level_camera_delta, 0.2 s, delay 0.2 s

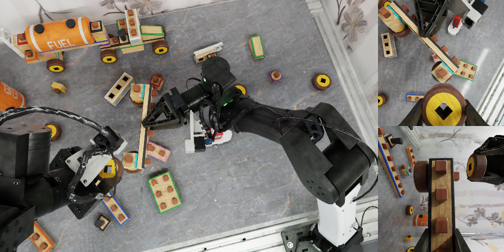R -90 585 166, -86 0 -50, 0 -100 -1, 31. L -156 513 53, 37 87 32, 68 -1 -74, 51. Camera 759, 0 96 27, 100 0 0

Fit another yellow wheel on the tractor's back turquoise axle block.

R500500501500501500469 L501509506501500499459
